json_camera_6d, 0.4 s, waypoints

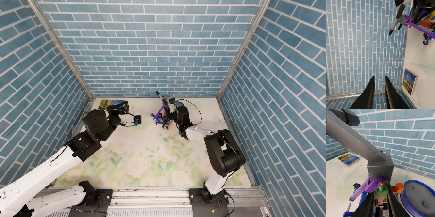R 26 -5 821, -48 -50 72, 87 -36 33, 26. L -179 -17 592, 29 -64 71, 3 75 66, 21. Camera 801, 1 -64 -77
{"right": {"position": [0.026, -0.005, 0.821], "rotation": [-0.100, -0.788, -0.608, 0.872, -0.363, 0.327], "gripper": 0.026}, "left": {"position": [-0.179, -0.017, 0.592], "rotation": [0.955, 0.170, -0.242, 0.033, 0.751, 0.659], "gripper": 0.021}}

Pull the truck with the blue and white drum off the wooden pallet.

{"right": {"position": [0.044, -0.011, 0.831], "rotation": [-0.120, -0.784, -0.609, 0.887, -0.361, 0.290], "gripper": 0.000}, "left": {"position": [-0.178, -0.017, 0.592], "rotation": [0.955, 0.170, -0.242, 0.033, 0.751, 0.659], "gripper": 0.020}}
